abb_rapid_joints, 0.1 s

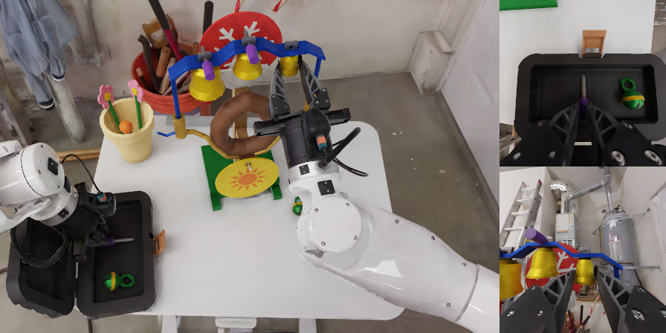R joints -47 -39 22 -115 41 -16 -51, 544 -97 356, 91 20 35, 21 -98 0, 29. L joints 16 -24 5 -99 -24 32 -55, 388 235 40, 3 -27 -96, -99 -15 1, 13. Camera 7 -15 868, 56 -3 -83, -1 -100 3
T_ROB_R: MoveAbsJ [-46.9,-39.3,22.5,-115.3,40.7,-16.1,-51.0], vmax, fine, tool0;
T_ROB_R: g_MoveTo 28.9;
T_ROB_L: MoveAbsJ [16.3,-24.2,5.0,-98.6,-24.3,32.2,-54.5], vmax, fine, tool0;
T_ROB_L: g_MoveTo 13.4;

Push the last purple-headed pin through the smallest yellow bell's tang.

T_ROB_R: MoveAbsJ [-46.6,-39.3,22.7,-115.8,41.2,-15.3,-51.0], vmax, fine, tool0;
T_ROB_R: g_MoveTo 0.0;
T_ROB_L: MoveAbsJ [15.0,-23.5,4.5,-99.7,-24.2,33.1,-55.6], vmax, fine, tool0;
T_ROB_L: g_MoveTo 0.0;
